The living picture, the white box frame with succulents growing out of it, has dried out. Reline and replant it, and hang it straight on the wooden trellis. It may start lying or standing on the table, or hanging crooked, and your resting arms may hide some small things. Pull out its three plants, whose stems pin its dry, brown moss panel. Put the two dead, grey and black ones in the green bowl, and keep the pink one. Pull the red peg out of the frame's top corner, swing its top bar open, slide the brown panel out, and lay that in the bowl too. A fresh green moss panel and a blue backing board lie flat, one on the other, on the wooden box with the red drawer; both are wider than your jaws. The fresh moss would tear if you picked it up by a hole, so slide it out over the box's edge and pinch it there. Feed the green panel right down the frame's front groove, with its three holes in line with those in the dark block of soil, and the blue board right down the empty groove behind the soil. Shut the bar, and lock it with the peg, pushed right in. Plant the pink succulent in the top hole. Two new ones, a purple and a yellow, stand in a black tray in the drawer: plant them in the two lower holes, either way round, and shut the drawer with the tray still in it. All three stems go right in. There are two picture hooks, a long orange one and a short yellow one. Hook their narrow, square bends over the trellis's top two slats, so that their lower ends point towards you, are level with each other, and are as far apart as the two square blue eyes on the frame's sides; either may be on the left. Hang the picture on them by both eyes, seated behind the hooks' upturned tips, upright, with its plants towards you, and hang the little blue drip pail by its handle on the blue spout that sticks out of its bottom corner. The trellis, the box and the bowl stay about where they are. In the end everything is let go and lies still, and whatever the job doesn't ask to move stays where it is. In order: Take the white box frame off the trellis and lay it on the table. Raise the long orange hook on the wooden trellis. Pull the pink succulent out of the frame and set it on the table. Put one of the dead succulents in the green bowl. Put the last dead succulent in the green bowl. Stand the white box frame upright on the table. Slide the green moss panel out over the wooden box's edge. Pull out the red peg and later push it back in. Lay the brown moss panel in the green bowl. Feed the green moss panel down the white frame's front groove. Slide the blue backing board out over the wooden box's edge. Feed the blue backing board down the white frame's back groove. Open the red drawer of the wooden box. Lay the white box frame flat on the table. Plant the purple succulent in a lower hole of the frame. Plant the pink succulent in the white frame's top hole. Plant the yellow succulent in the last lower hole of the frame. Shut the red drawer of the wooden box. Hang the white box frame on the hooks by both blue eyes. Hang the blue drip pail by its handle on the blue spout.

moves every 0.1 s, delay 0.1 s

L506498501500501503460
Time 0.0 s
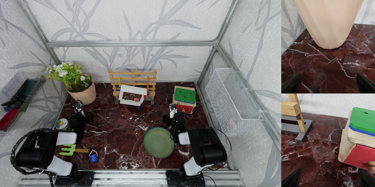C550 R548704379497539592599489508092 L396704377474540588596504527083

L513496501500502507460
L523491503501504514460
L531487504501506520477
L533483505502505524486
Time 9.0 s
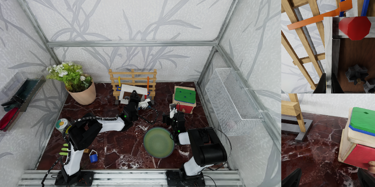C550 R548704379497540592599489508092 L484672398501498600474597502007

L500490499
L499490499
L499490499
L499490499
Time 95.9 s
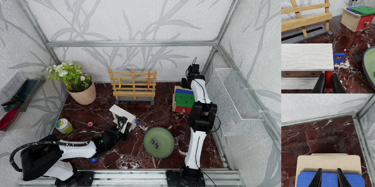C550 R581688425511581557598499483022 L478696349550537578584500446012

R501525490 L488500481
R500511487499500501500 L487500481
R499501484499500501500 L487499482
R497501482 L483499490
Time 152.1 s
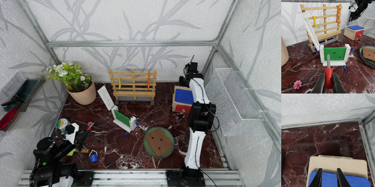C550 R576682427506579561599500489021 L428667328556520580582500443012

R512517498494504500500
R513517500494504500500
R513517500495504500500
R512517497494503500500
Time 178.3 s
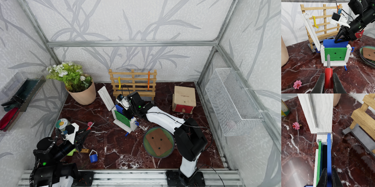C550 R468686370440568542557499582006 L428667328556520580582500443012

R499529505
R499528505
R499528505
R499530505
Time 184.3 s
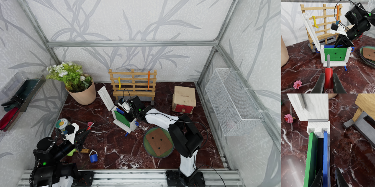C550 R469696371441570541557500582017 L428667328556520580582500443012

R497497499
R497497499
R501492497
R504487495
R510479492 L498498510499500501490
R513471489 L496497519497500502490
R511469491 L493494532496500503490
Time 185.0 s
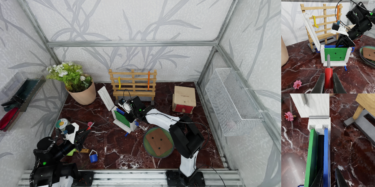C550 R472695368443572539557500582017 L427669332557525579582496443012

R507470496502500503500 L491487540498499504490
R504475498502500504500 L490480544501499506490
R506477496503500505507 L490476545503499507490
R508475495504500506507 L489476546504499507490
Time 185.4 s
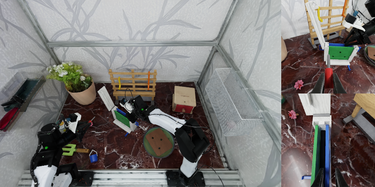C550 R475692367444573539557500582019 L425668343555533577582493444012

R510472493505500508500 L490477546503500507490
R515468490507499511500 L492480547502500507490
R520467486509499514500 L494480547502500507490
R522464485510499516500 L496483546501499506490
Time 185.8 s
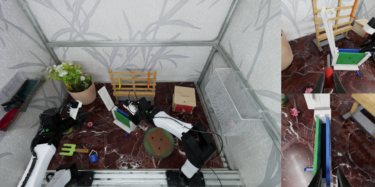C550 R482690361442571540558502581023 L422666358553539575583494444012

R521471486512499518500 L507484542503499505490
R517477489514499520500 L517486540503499504490
R515483491515499520500 L524489537503499503490
R514483490517498521500 L526486519503498501490
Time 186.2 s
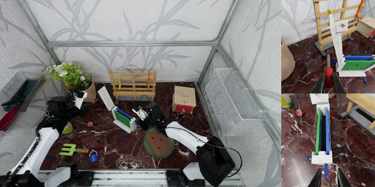C550 R493691354436563544559504580023 L428664369554543573581497442012

R514478489519498523500 L528482502504496500490
R511474490520497522500 L525481491504496500490
R503476495519497521500 L527482484504496499490
R497479501519497519500 L529488480502497499490
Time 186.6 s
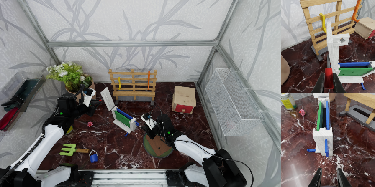C550 R500696347429550550559504581023 L437660368553541574582500442012

R495482504517497517500 L526495481501497499490
R493484507515498515500 L526506480499496499490
R492483509514498513500 L525513480498495500490
R491481509513498512500 L523514483498496500490
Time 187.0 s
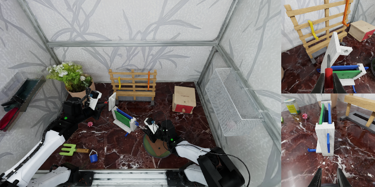C550 R500700346424540552558503582023 L450660360554541574580500440012

R492480509512498511500 L522517484499495500490
R493480509511499510500 L521520486500494499490
R494481508510499509500 L520519486501495499490
R494480507509499508500 L518522488501495499490
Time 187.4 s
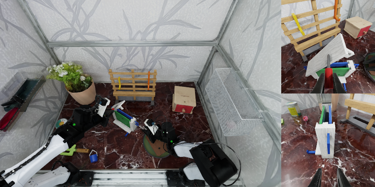C550 R500701347423535553557501582023 L459667353554543572580501440012

R495480506507499508500 L517524490502494498490
R495479506507499507500 L515523492502494498490
R496482505505499506500 L514529494501495498490
R496484504504499506500 L513531496502495498490
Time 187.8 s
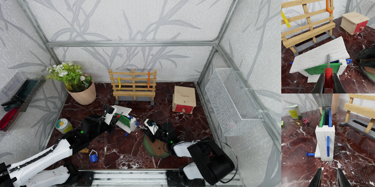C550 R499700347422532554557500582023 L464675348553543573580501440012

R497485504504500505500 L509525498502495498490
R497486504504500505500 L506523499502496498490
R498490503503500503500 L504517502503496497490
R498493502 L503518502503496497490
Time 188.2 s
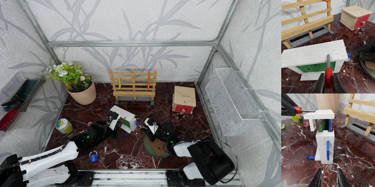C550 R499697348421527554557500582023 L467684347552543574581501442012

R499497501 L503520501502497497490
R499498501 L502516501501497498490
L501511501501497498490
L501505502502498498490
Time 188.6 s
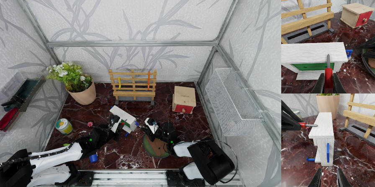C550 R498696348421527555557500582023 L468689346552542574582501442012

L499504501
L496501492
L492499483
L495504477
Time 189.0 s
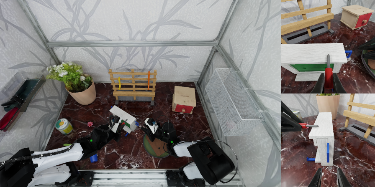C550 R498696348421527555557500582023 L469689345553540575581501442012

L497509478
L498516483498496501490
L496515491498495502490
L496512496499495501490
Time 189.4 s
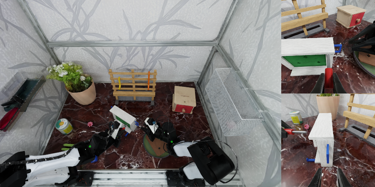C550 R498696348421526555557500582023 L470691337554540574581500441012

L498511498500495501490
L500513496500496501490
L501511496500497500490
L499508498501497499490
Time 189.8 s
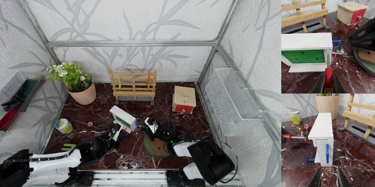C550 R498696348421527555557500582023 L471694336553541574581501442012

L500505503501497499490
L501505506501496499490
L501504506501497500490
L500501505501497499490
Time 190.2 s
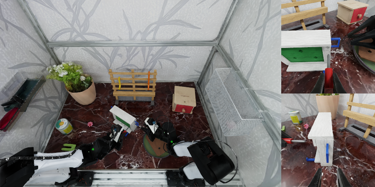C550 R498696348421527555557500582023 L471696336552542574582502442012

L499497504501497498490
L499497503501497498490
L499498503501497499490
L499498503501497499490
